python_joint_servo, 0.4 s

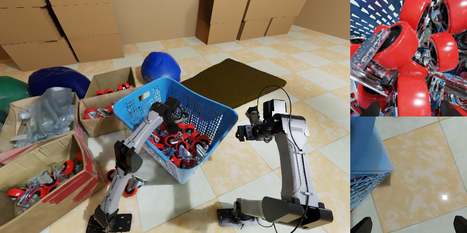R joints -13 78 98 -83 -7 -11, 279 -350 297, 46 2 -89, 1 -100 -2, 92. L joints -35 138 149 -79 2 30, 433 -6 172, 29 -24 -93, -89 -43 -16, 69. Camera -90 13 833, 68 -4 -73, -4 -100 1
right.servo_j([-0.221, 1.357, 1.712, -1.457, -0.123, -0.195])
right.gripper.move(0.092)
left.servo_j([-0.619, 2.402, 2.600, -1.381, 0.026, 0.519])
left.gripper.move(0.069)

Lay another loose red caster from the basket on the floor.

left.servo_j([-0.606, 2.382, 2.530, -1.359, 0.049, 0.525])
left.gripper.move(0.070)
